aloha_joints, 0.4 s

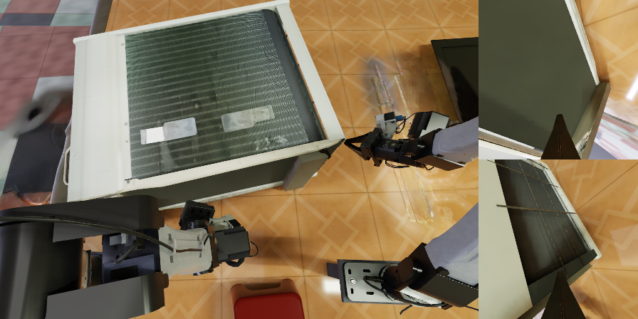R joints -20 129 45 14 -47 18, 359 -307 246, 47 61 -63, -26 -59 -76, 0. L joints -77 119 37 -19 -46 21, 161 136 259, 67 28 -69, -74 32 -59, 0. Camera 54 0 887, 36 2 -93, 3 -100 -1
[-1.352, 2.080, 0.645, -0.324, -0.796, 0.363, 0.00, -0.344, 2.244, 0.781, 0.252, -0.827, 0.310, 0.00]

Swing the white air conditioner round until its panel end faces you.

[-1.338, 2.202, 0.881, -0.025, -0.839, -0.016, 0.00, -0.404, 2.124, 0.410, 0.490, -0.858, -0.252, 0.00]
